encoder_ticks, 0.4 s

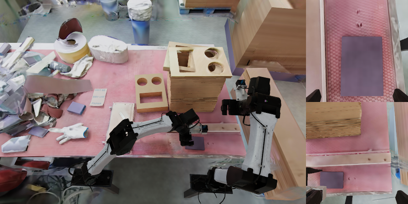R joints -13 78 98 -84 -5 -12, 276 -360 285, 46 -2 -89, 0 -100 2, 95. L joints -62 134 114 -43 14 25, 223 -208 52, -1 -51 -86, -100 2 1, 90. Camera -137 -6 954, 54 2 -84, 5 -100 1
1898,2930,3164,1093,1993,1907,95,1338,3569,3340,1562,2212,2328,90

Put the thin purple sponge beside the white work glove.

1898,2930,3164,1093,1993,1907,95,1315,3605,3312,1635,2199,2304,91
